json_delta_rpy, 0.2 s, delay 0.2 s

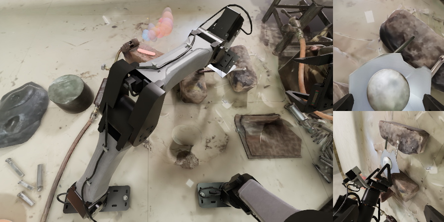R 278 -346 254, 76 20 -62, -61 -14 -78, 83. L 472 -225 126, 52 -47 -71, -68 -74 -1, 85. Camera 54 1 555, 41 -3 -91, -3 -100 2

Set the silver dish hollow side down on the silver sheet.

{"left": {"position": {"x": -9.1, "y": 8.0, "z": 21.6}, "rotation": {"roll": -0.4, "pitch": -0.5, "yaw": 0.1}, "grip": 0.99}}
